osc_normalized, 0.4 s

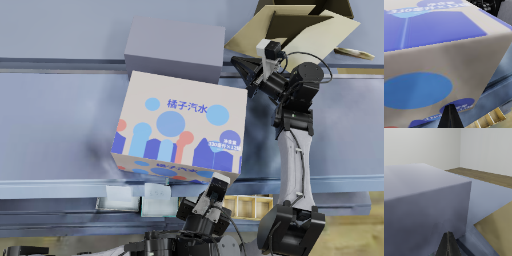R 476 -179 68, 63 77 -2, 77 -63 -3, 0. L 163 -108 42, 86 -38 -35, -41 -91 -1, 0. Camera 1 -6 708, 41 -8 -91, -3 -100 7

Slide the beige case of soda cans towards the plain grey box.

[0.000, 0.000, 0.000, 0.000, 0.000, 0.000, 1.00, 0.023, -0.058, 0.000, -0.009, -0.005, 0.037, 1.00]
